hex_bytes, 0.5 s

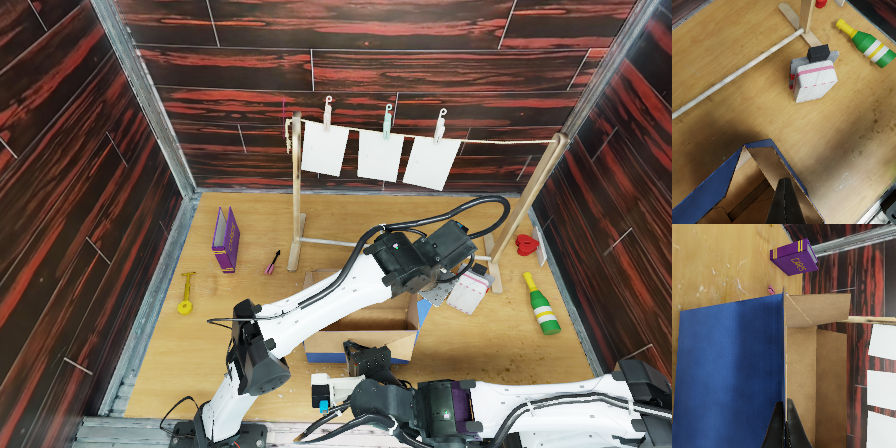R 26 678 241, -46 43 78, -2 -88 47, 3. L 196 634 367, 39 82 42, 73 0 -68, 0. Camera 893, 0 78 63, 100 0 0

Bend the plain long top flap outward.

800800800800800800FFF6345E67C0805800808FE8
